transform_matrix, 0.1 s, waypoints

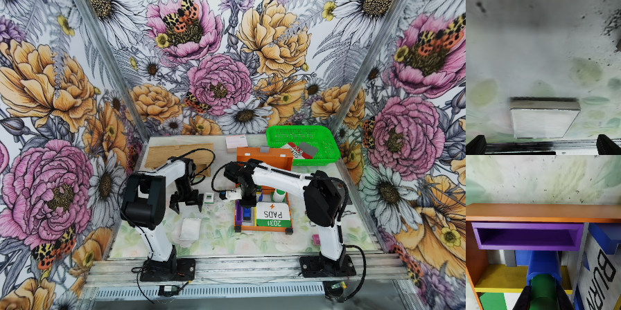R 236 -8 86, -2 -2 -100, 100 -5 -1, 21. L 225 247 59, -33 -6 -94, 5 -100 4, 94. Camera -155 65 881, 65 -2 -76, -2 -100 0
right matrix: 0.054 0.998 -0.015 0.236 0.998 -0.054 -0.022 -0.008 -0.023 -0.014 -1.000 0.086; gripper: 0.021
left matrix: 0.942 0.054 -0.330 0.225 0.038 -0.998 -0.056 0.247 -0.332 0.040 -0.942 0.059; gripper: 0.094

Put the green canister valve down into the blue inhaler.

right matrix: 0.054 0.998 -0.012 0.234 0.998 -0.054 -0.018 -0.010 -0.018 -0.011 -1.000 0.088; gripper: 0.035
left matrix: 0.969 -0.024 -0.246 0.217 -0.034 -0.999 -0.035 0.239 -0.244 0.042 -0.969 0.057; gripper: 0.095
